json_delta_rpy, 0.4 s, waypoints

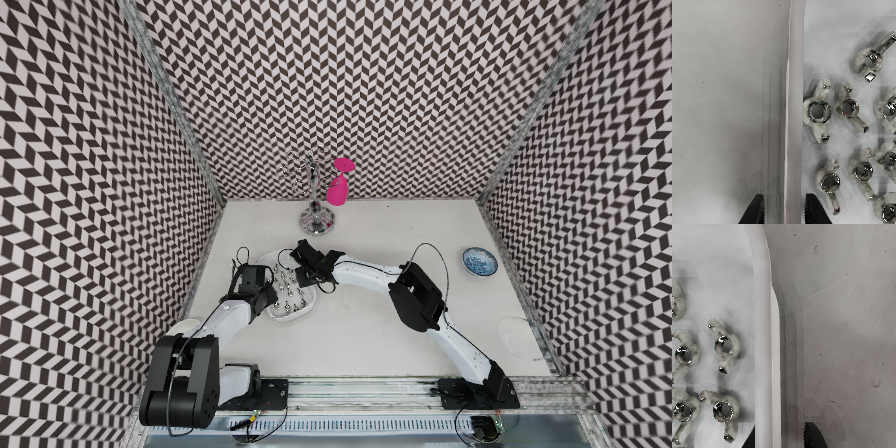R 351 177 30, 38 35 -86, 42 -89 -18, 23. L 273 310 40, 50 7 -86, 45 -88 19, 23. Camera -114 67 885, 63 0 -78, 0 -100 -1

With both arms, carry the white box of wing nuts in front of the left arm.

{"right": {"position": {"x": -8.6, "y": -12.1, "z": 34.7}, "rotation": {"roll": -0.4, "pitch": 0.9, "yaw": 0.5}, "grip": 0.48}, "left": {"position": {"x": -8.6, "y": -0.2, "z": 34.1}, "rotation": {"roll": 0.2, "pitch": -0.9, "yaw": -0.7}, "grip": 0.48}}
